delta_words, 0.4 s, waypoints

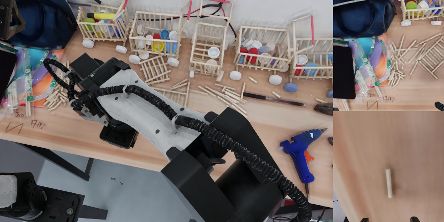R -86 632 193, 2 100 -2, 35 1 94, 35. L -294 389 321, 8 90 43, 98 1 -20, 94. Camera 683, 0 93 37, 100 0 0

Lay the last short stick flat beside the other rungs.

R left 8 down 39 away 3 tipaway 1 ccw 4 tipleft 1 open 1 L right 0
